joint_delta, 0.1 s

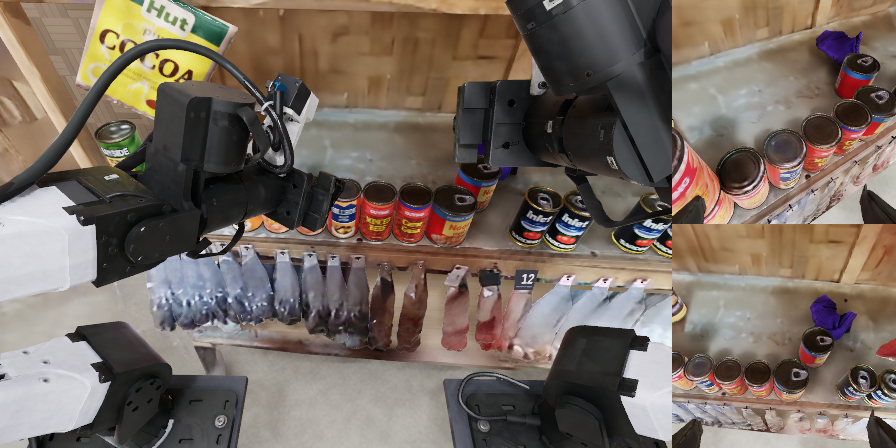R joints 54 42 54 -59 43 34, 203 -149 278, 85 1 -53, 2 -100 2, 92. L joints -37 47 22 -2 -4 -2, 250 55 171, 75 -48 -45, -54 -84 0, 85. Camera -129 12 494, 67 1 -74, 2 -100 0

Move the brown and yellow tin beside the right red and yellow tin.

R509504448572536497500 L542417474432537520501
